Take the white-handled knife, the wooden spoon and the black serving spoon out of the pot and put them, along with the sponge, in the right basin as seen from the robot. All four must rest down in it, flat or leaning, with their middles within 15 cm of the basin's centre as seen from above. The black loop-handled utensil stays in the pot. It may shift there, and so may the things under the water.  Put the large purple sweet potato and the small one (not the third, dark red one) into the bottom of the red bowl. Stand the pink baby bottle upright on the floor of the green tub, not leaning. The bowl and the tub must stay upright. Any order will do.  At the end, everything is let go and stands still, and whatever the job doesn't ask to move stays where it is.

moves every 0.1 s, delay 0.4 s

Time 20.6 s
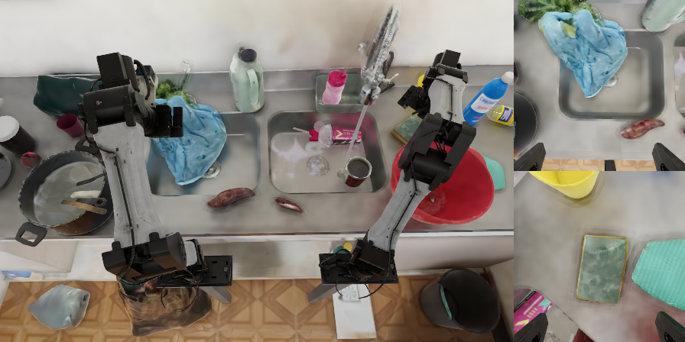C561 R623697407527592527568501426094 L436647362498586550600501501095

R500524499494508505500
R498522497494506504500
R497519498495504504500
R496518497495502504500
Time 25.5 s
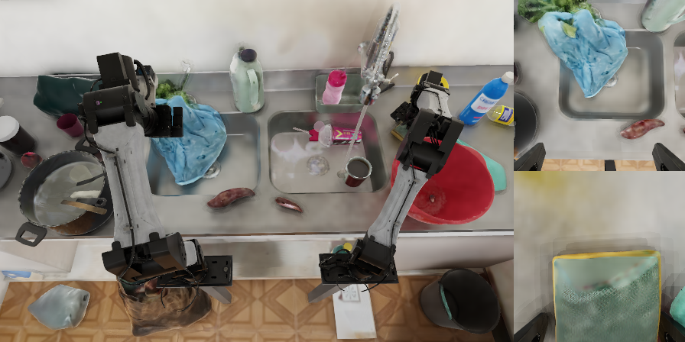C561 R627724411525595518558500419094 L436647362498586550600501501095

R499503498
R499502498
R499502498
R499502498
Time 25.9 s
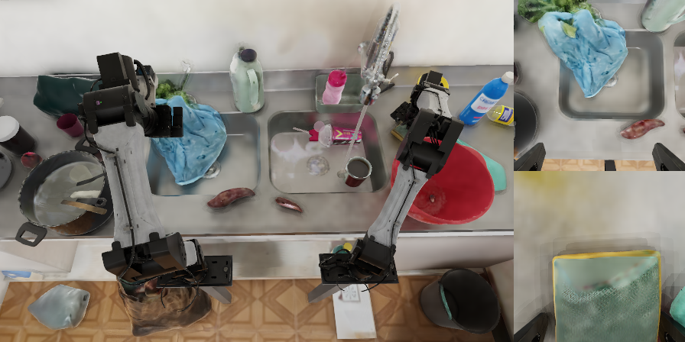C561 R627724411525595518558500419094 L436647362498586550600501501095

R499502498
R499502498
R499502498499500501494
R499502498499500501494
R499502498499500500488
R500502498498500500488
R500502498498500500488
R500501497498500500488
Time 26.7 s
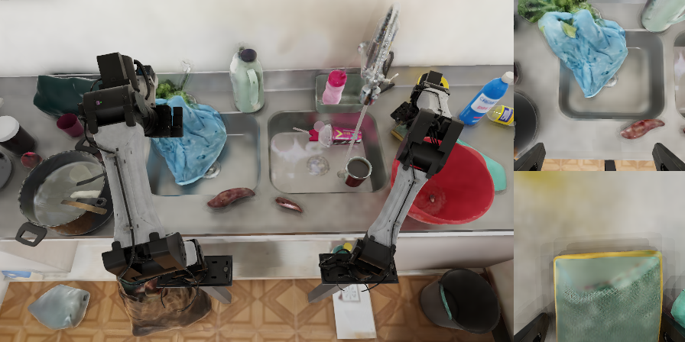C561 R627724411525595519558501419091 L436647362498586550600501501095

R500501498498500500488
R500501497498500500488
R500501497499500500488
R500501497499500500488
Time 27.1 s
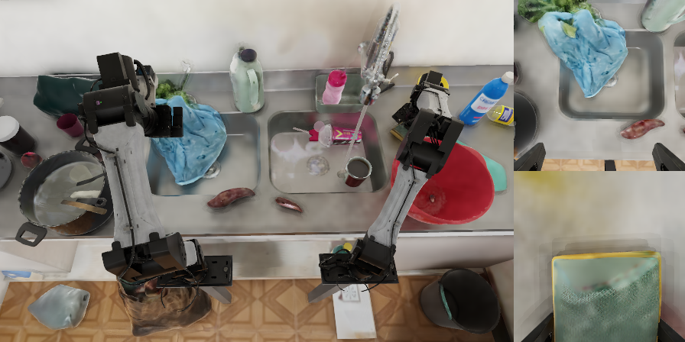C561 R627724412525595519558501419074 L436647362498586550600501501095

R500501497499500500488
R500501497499500500494
R500501497499500500494
R495488495500500499494
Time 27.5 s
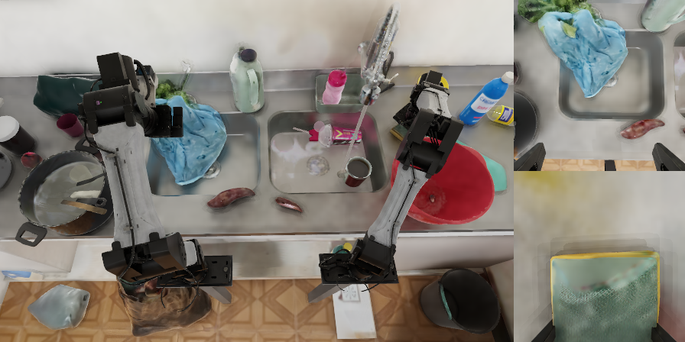C561 R627724412524595519558501419065 L436647362498586550600501501095

R489475493501499499504
R477468491504497497500
R468461490508496496500
R467461496511494496500
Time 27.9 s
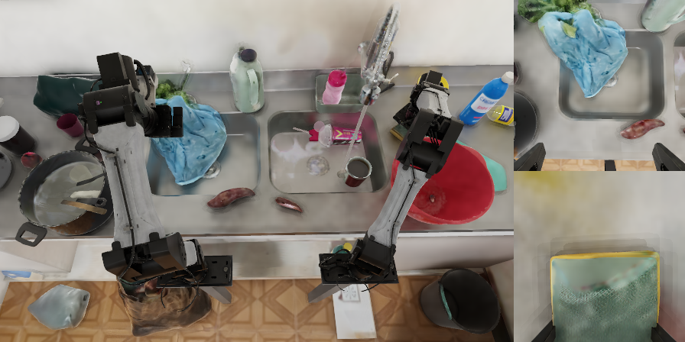C561 R627724412525595519558501419065 L436647362498586550600501501095

R474462508514495496500
R485463518517496496500
R492462521518497496500
R493460522518497496500
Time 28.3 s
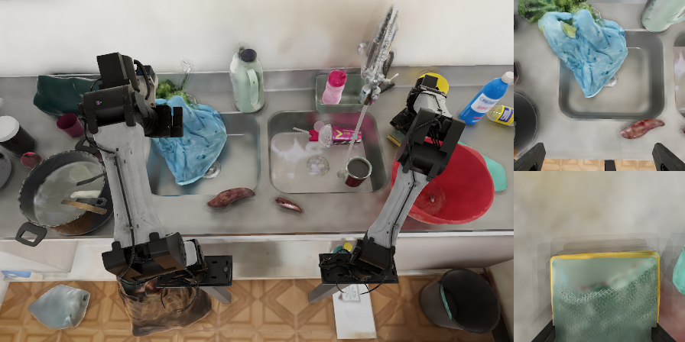C561 R621724404525596515560497420065 L436647362498586550600501501095

R491459522518496496500
R491459523518496496500
R490459523518496496500
R494458525518497496500
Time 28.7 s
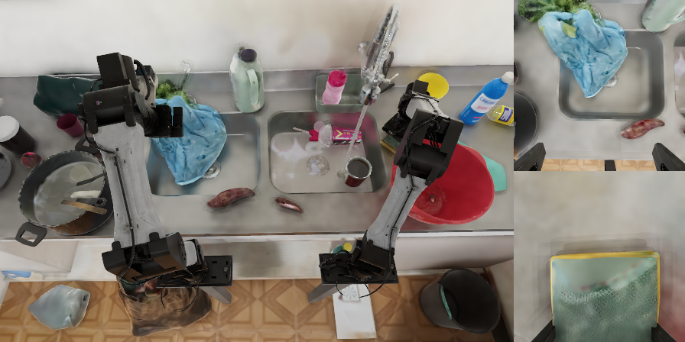C561 R615724400525596516562497422065 L436647362498586550600501501095

R497458526517497496500
R500458527517498497500
R501458527517498497500
R501458527517498497500
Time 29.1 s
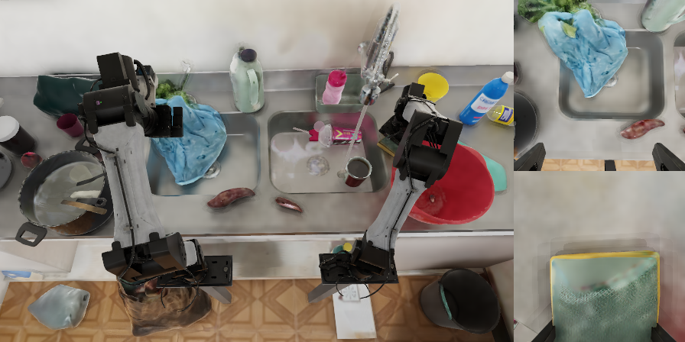C561 R613724399525595518564497423065 L436647362498586550600501501095

R501458527517498497500
R501460526516498496500
R502466522514499497500
R502476515510499498500
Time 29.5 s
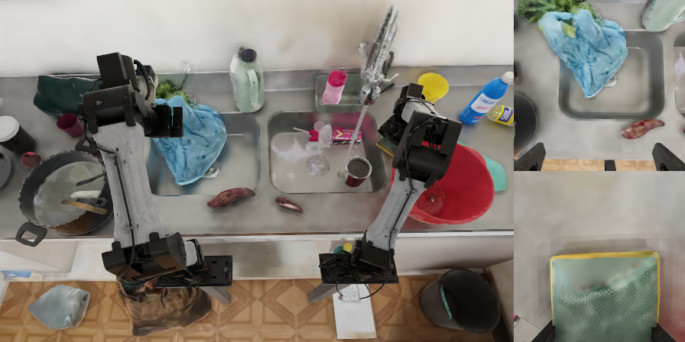C561 R612724399525595518564498423065 L436647362498586550600501501095

R502489508505500499500
R502498503
R502501500
hold
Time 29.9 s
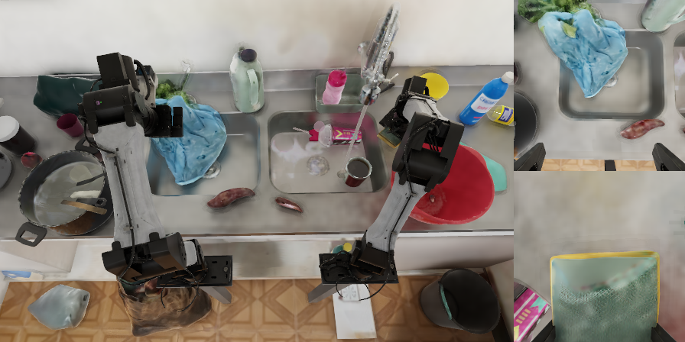C561 R611715404526592530565505425065 L436647362498586550600501501095

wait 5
R487503494503497499500
R474504488506494498500
R463506482508491497500
R458501485511489497500
R460497491514488497500
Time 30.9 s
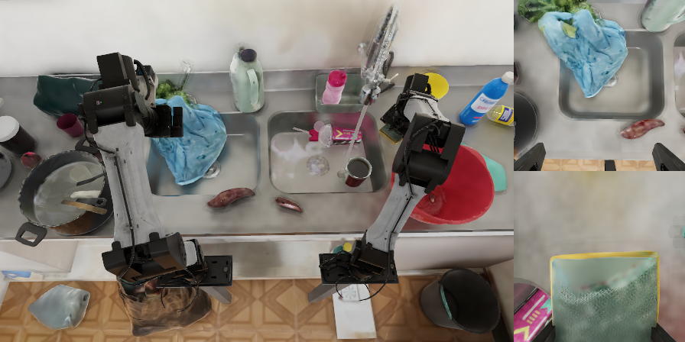C561 R612713406527591533566508425065 L436647362498586550600501501095

R463499492515488497500
R463501491513490497500
R462503491511492497500
R461503492509494497500
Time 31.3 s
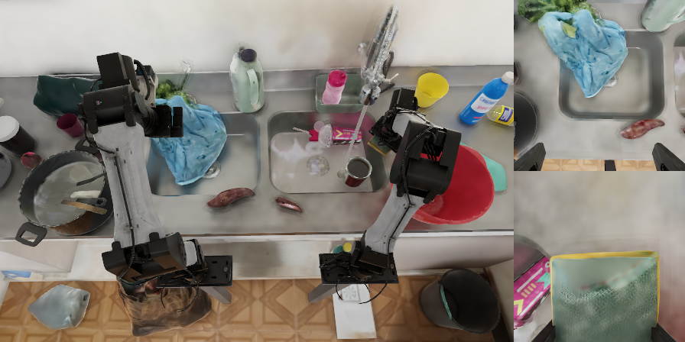C561 R601717397525589538571510430065 L436647362498586550600501501095

R462503491506499498500
R463503489504504498500
R465504487501508498500
R466506484497513498500
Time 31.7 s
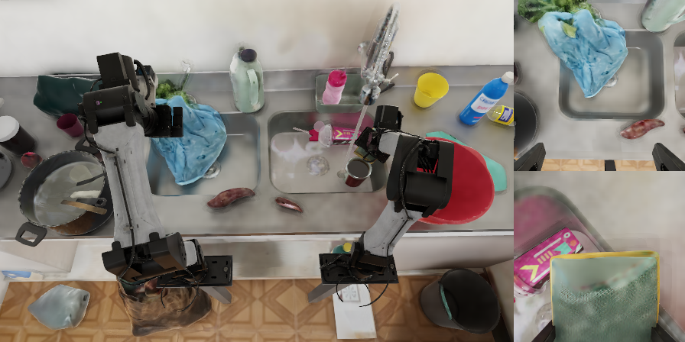C561 R588720391521585548579514440065 L436647362498586550600501501095

R467508481493518498500
R475508480491519498500
R476510481488522498500
R477516478484525498500
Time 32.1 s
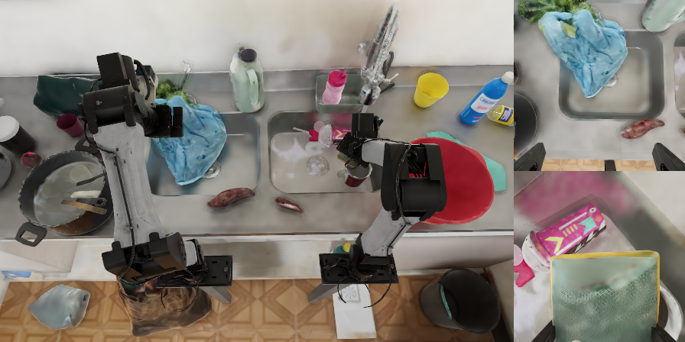C561 R573721389521584550580515442065 L436647362498586550600501501095

R473524473481528499500
R471527469480529499500
R486522469484523498500
R489525468486524498500
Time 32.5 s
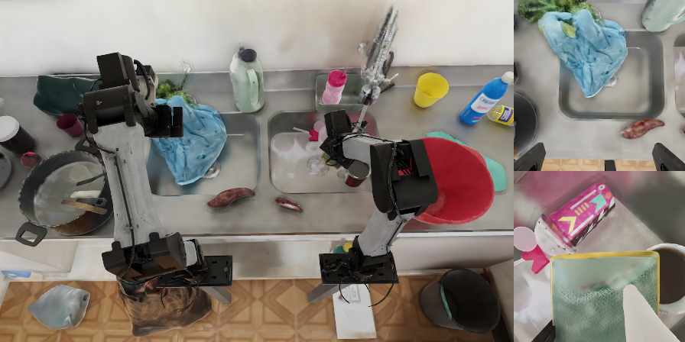C561 R561721388526587543572512432065 L436647362498586550600501501095

R488528468487524499500
R489526474489521499500
R485532474491520500500
R485536473493522501500
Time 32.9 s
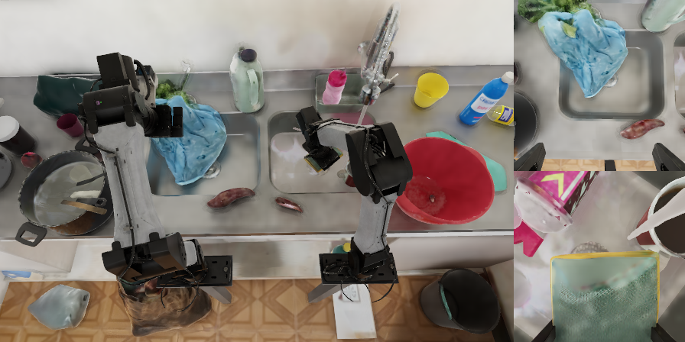C561 R548727384530592524555504417065 L436647362498586550600501501095

R487536476494521501500
R488539477494519501500
R491536480496516500500
R492533484497514500500
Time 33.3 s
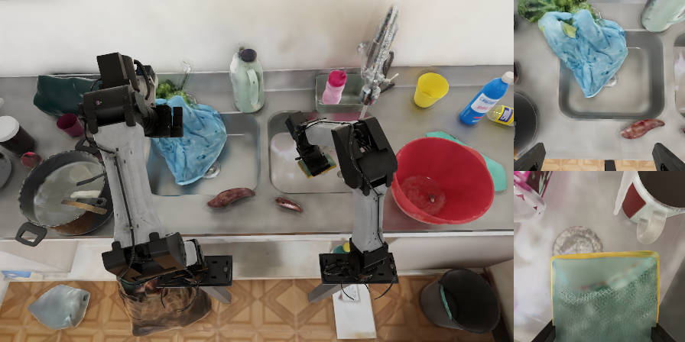C561 R543733381531594515540501408065 L436647362498586550600501501095

R494530485497511500500
R497522487497508499500
R500520488497506499500
R502519488496504498500
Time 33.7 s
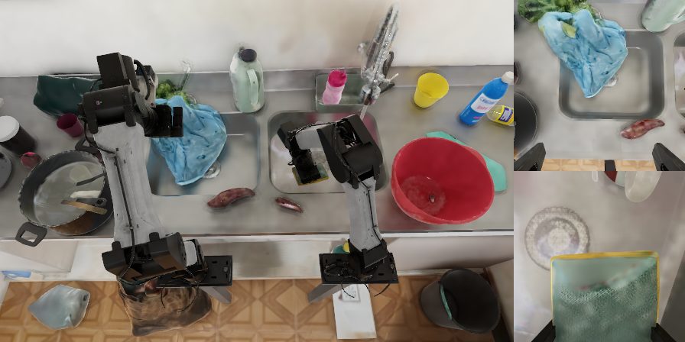C561 R539743378530595507525500403065 L436647362498586550600501501095

R503519487495502497500
R504519486495501497500
R505518486495501497500
R505518486495501497500
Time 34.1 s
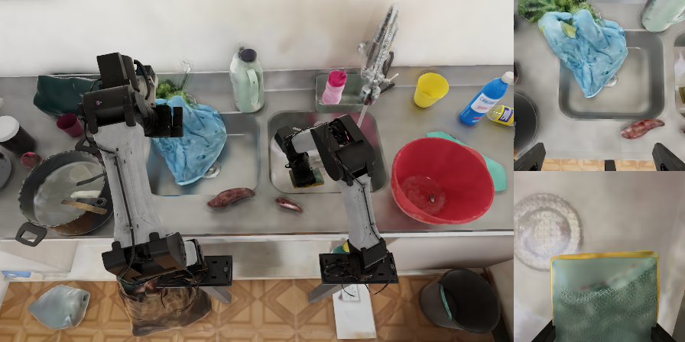C561 R536749377529596507518502402065 L436647362498586550600501501095

R506519484494501497500
R506517483494501496500
R506513484494501496500
R506510484494501496500
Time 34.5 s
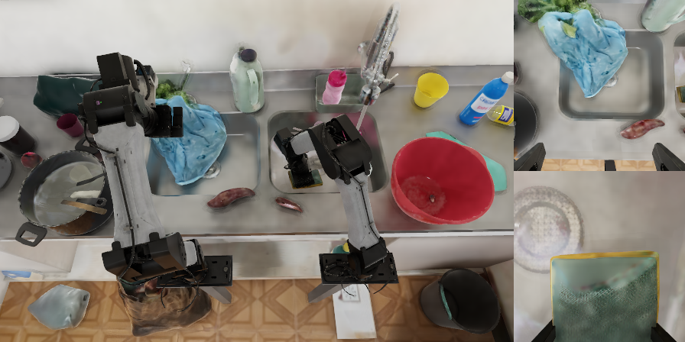C561 R536752378528596507517503401065 L436647362498586550600501501095

R506509484494501496500
R506509484494500496500
R507509484494500496500
R507507485494500497500
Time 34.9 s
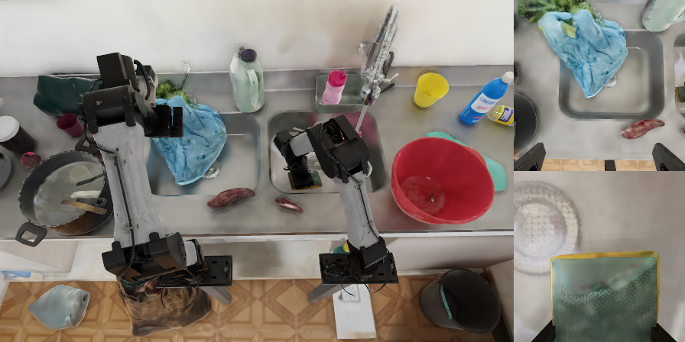C561 R536754378528596507516502401065 L436647362498586550600501501095

R506504488495500497500
R505502491497500498500
R504501493
R503501495
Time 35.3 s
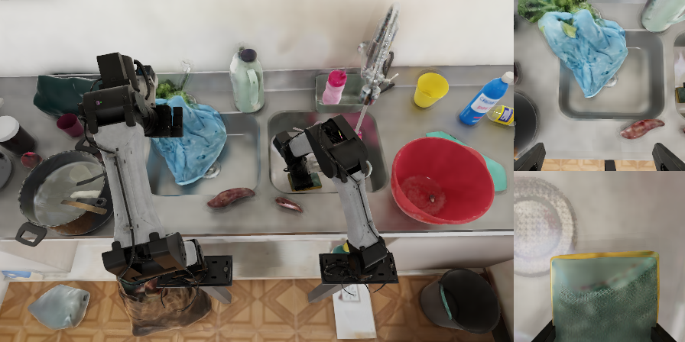C561 R536755377529596505516501401065 L436647362498586550600501501095

R503500497
hold
hold
hold
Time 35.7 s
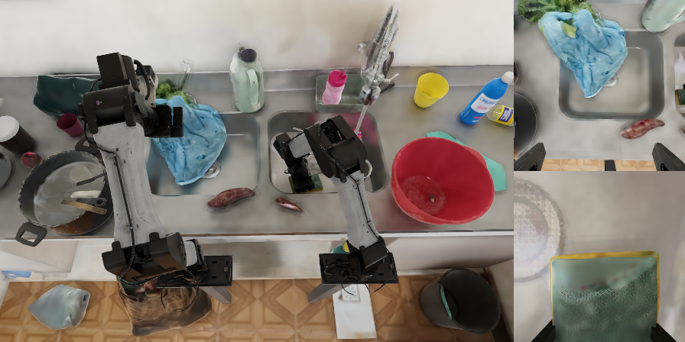C561 R537756374530595503516498401065 L436647362498586550600501501095

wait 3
R500499502501500500525
R500499502500500500525
R500499501500500500516
hold
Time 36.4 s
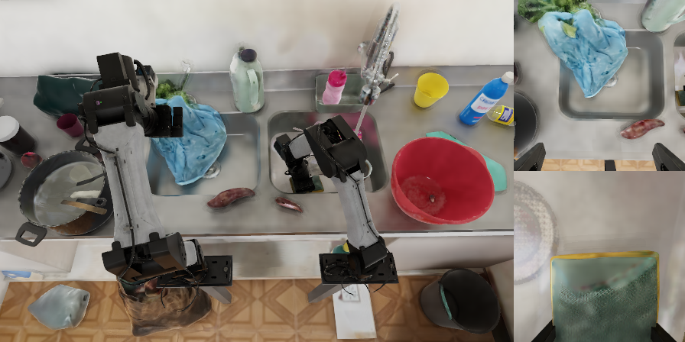C561 R537756374531595502516497401065 L436647362498586550600501501095

hold
hold
R499478504500498500500
R498457506500496500500
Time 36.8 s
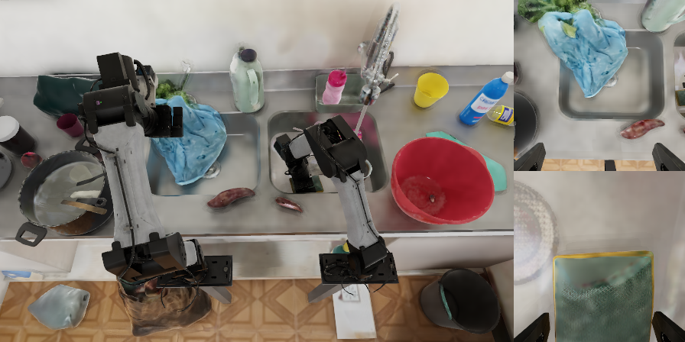C561 R538756374531595502516497401088 L436647362498586550600501501095

R494448515501488501500
R489444526502481503500
R487455530501475503500
R489466526499472501500
R490472523498471501500
R489472524498470501500
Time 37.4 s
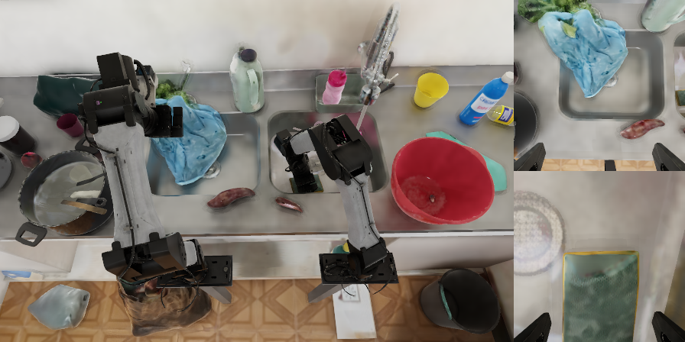C561 R536745376530595504523497403088 L436647362498586550600501501095

R487469526500470502500
R484468526501469503500
R482469522501469503500
R480469519501469503500
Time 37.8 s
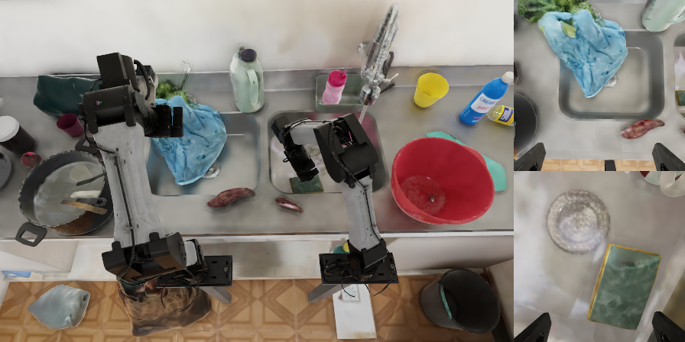C561 R534739382528596508544494411088 L436647362498586550600501501095

R478469517501470504500
R476469514502470505500
R472469511502469506500
R470469509503468506500
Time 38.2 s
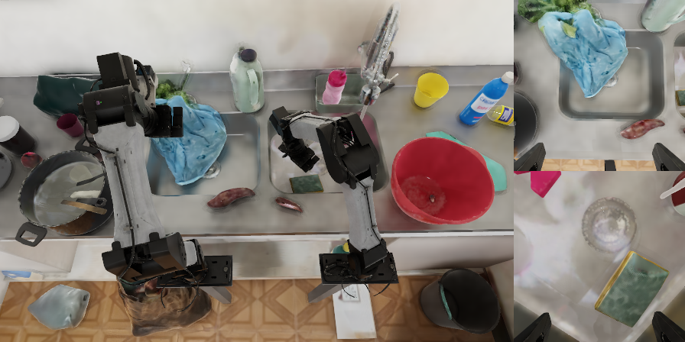C561 R531733387526596513567492427088 L436647362498586550600501501095

R468469506503468506500
R468469504503469507500
R467470501503469507500
R467472499503469507500
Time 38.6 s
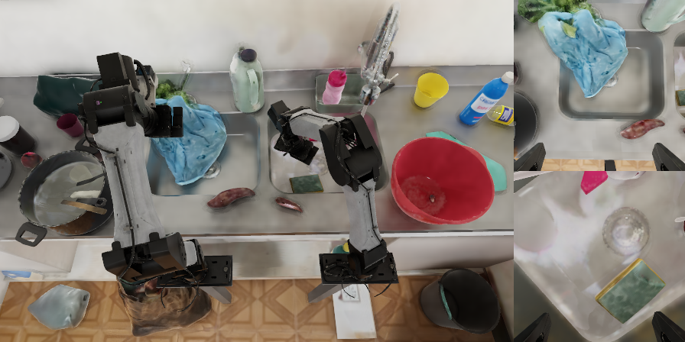C561 R527728389522596518585491447088 L436647362498586550600501501095

R467474496503469507500
R468476493503469507500
R469479490503469507500
R468479490503469507500
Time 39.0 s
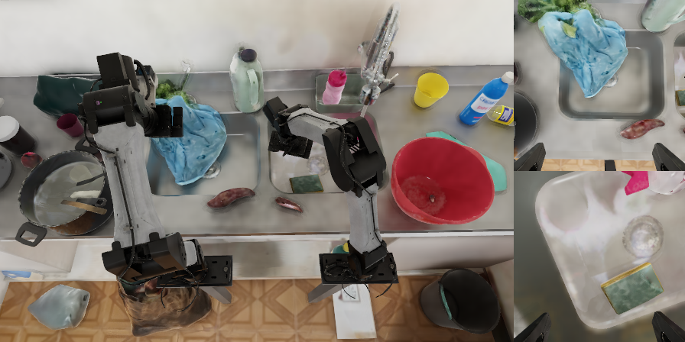C561 R521722388514596522596492473088 L436647362498586550600501501095

R467479491504469507500
R467480492504469508500
R467481491504469508500
R467481490504468508500
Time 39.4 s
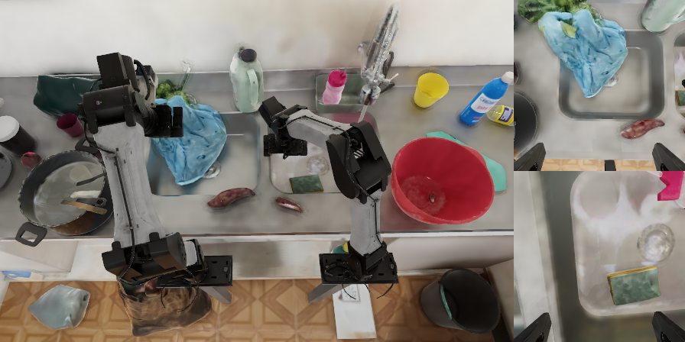C561 R515717384506597524600493501088 L436647362498586550600501501095

R467482489504468508500
R466482488504468508500
R467482488504468509500
R467483487503468509500
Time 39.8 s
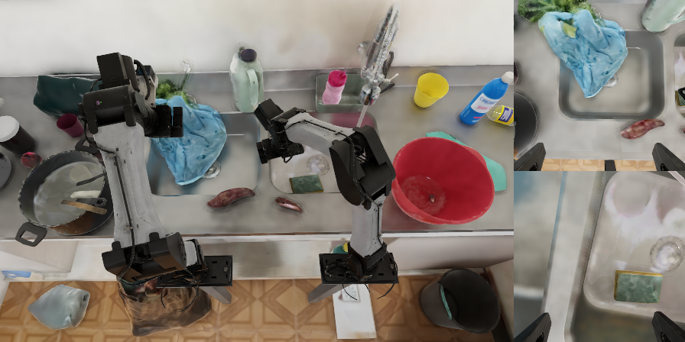C561 R509714380498597524596495528088 L436647362498586550600501501095

R467483486503469509500
R467484485503469509500
R467484484503468509500
R468484482503468509500
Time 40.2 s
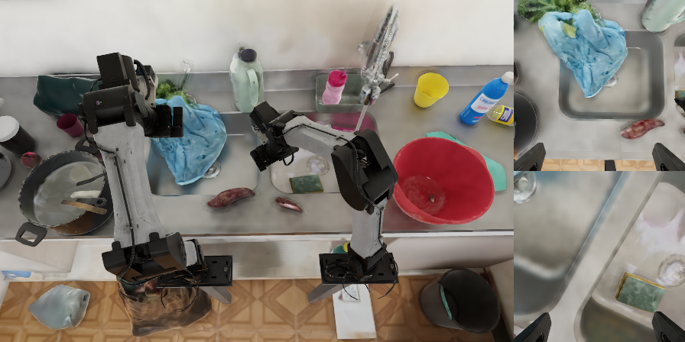C561 R504712375491597522584496554088 L436647362498586550600501501095

R469485481502468509500
R470485480502468509500
R470485479502468509500
R470485479502468510500
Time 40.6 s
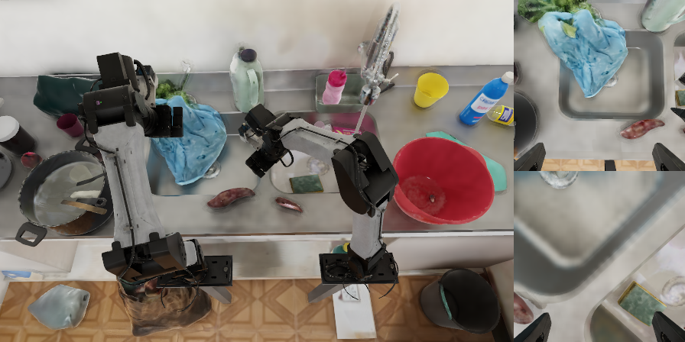C561 R498711370484597518566497575088 L436647362498586550600501501095

R469484479501468510500
R469483479501468510500
R468482479501468510500
R466482480501468511500
